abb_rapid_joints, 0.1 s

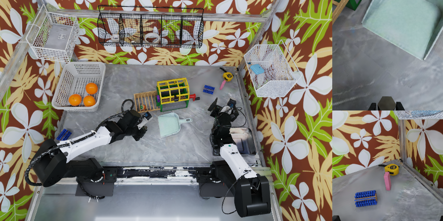R joints 6 52 17 26 28 11, 321 -345 203, 92 -37 -13, -38 -91 -13, 92. L joints -44 73 40 -21 2 5, 223 73 94, 39 -44 -81, -79 -62 -4, 16. Camera -161 -26 981, 49 -2 -87, 0 -100 2
T_ROB_R: MoveAbsJ [6.3,52.0,17.5,26.1,28.2,11.5], vmax, fine, tool0;
T_ROB_R: g_MoveTo 91.8;
T_ROB_L: MoveAbsJ [-44.4,72.5,39.8,-21.1,2.3,5.4], vmax, fine, tool0;
T_ROB_L: g_MoveTo 16.1;

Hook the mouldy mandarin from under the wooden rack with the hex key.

T_ROB_L: MoveAbsJ [-49.1,67.4,33.4,-4.8,-8.0,-6.2], vmax, fine, tool0;
T_ROB_L: g_MoveTo 1.5;
